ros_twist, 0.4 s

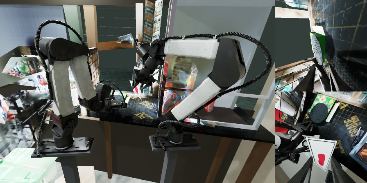R 195 -75 186, 38 35 -86, 30 -92 -24, 43. L 301 70 43, 89 -21 -42, -40 11 -91, 33. Camera -415 -2 407, 92 -12 -37, -11 -99 5

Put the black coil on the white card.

right_twist: {linear: {x: 0.000, y: 0.000, z: -0.002}, angular: {x: 0.00, y: 0.00, z: 0.00}}
right_gripper: {position: 0.041}
left_twist: {linear: {x: 0.000, y: 0.000, z: 0.000}, angular: {x: 0.00, y: 0.00, z: 0.00}}
left_gripper: {position: 0.033}
